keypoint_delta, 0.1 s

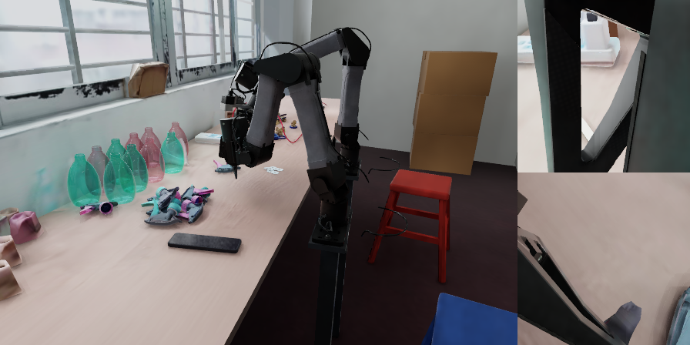R -60 291 1148, -48 83 -29, -54 -1 84, 30. L -63 316 1141, 0 11 99, 99 13 -2, 31. Camera 428, 0 34 94, 100 0 0

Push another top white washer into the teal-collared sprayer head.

R502493501507501490497501504 L500500500469496500532504499
